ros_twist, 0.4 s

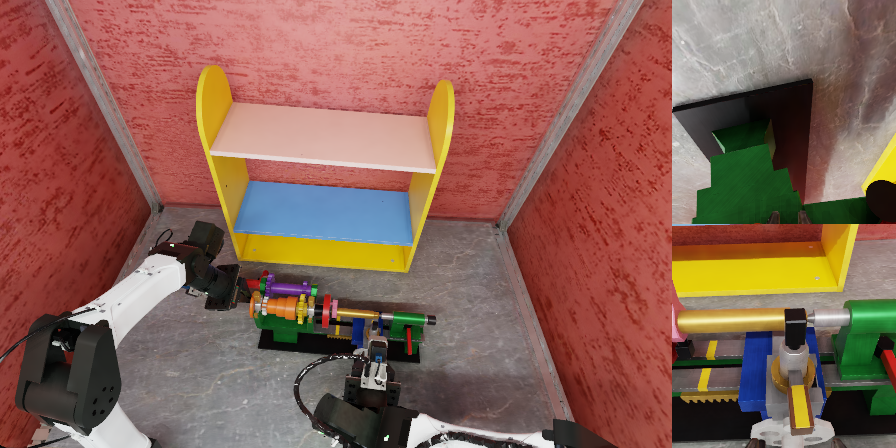R 217 -119 148, 92 -8 -38, -8 -100 1, 34. L 353 176 125, 17 -44 -88, 97 -7 22, 9. Camera -60 -33 882, 66 0 -75, 4 -100 3

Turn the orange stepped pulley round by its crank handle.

right_twist: {linear: {x: 0.000, y: 0.000, z: 0.000}, angular: {x: 0.00, y: 0.00, z: 0.00}}
right_gripper: {position: 0.034}
left_twist: {linear: {x: 0.005, y: 0.001, z: 0.021}, angular: {x: 0.00, y: 0.00, z: 0.00}}
left_gripper: {position: 0.000}
